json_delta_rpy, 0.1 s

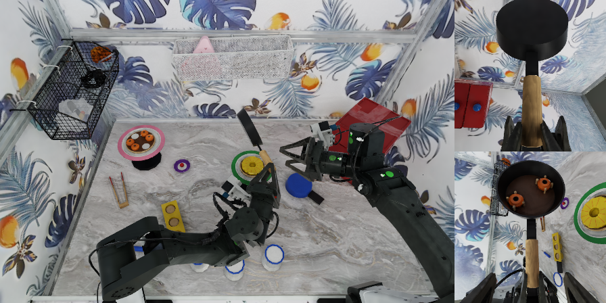R 310 -106 317, 40 87 -29, 12 -36 -92, 73. L 289 -64 294, 93 -30 22, -11 33 94, 20. Camera -116 58 874, 62 -1 -78, -1 -100 1

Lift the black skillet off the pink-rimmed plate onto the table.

{"left": {"position": {"x": -0.1, "y": -0.2, "z": 0.3}, "rotation": {"roll": 0.1, "pitch": 0.0, "yaw": 0.2}, "grip": 0.00}}
